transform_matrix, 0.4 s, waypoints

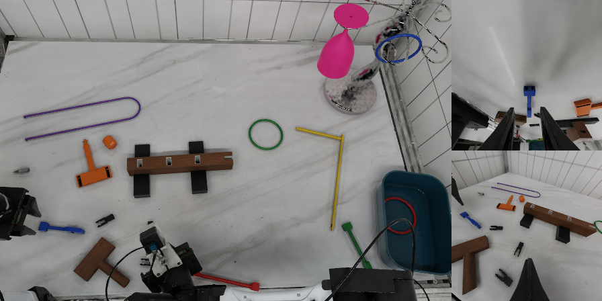R 148 89 108, 82 33 -46, 42 -90 10, 0. L 198 376 52, -4 -24 -97, 99 -14 0, 35. Camera 0 11 849, 42 -7 -90, -3 -100 6
right matrix: 0.378 0.424 0.823 0.148 0.281 -0.900 0.334 0.089 0.882 0.105 -0.459 0.108; gripper: 0.000
left matrix: 0.138 0.990 -0.038 0.198 0.961 -0.143 -0.238 0.376 -0.241 -0.003 -0.970 0.052; gripper: 0.035

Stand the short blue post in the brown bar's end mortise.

right matrix: 0.378 0.424 0.823 0.149 0.281 -0.900 0.334 0.089 0.882 0.105 -0.460 0.108
left matrix: 0.157 0.988 0.006 0.201 0.963 -0.152 -0.221 0.371 -0.217 0.040 -0.975 0.026
